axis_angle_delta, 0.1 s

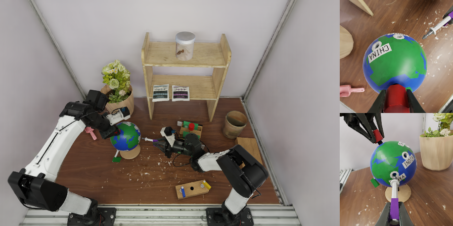R 290 28 158, 30 95 -11, 93 -31 -17, 9. L 306 205 236, 28 -26 -92, -84 -54 -10, 30. Camera -125 -42 883, 64 0 -77, 0 -100 0

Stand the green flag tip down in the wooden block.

right position: 0.1 0.0 -0.2; rotation: -0.14 0.23 0.96 2.7; gripper: 0.0
left gripper: 1.4
